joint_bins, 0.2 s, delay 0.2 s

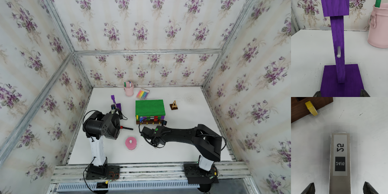R joints 62 104 63 -48 27 89, 212 -65 43, 42 -20 -88, -45 -89 -1, 66. L joints -12 119 29 76 -24 -4, 435 279 62, 96 20 -21, 20 -98 -2, 49. Camera -118 48 884, 64 -2 -77, -2 -100 0

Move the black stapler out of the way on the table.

128 127 127 128 128 128 173 128 127 128 128 128 127 132
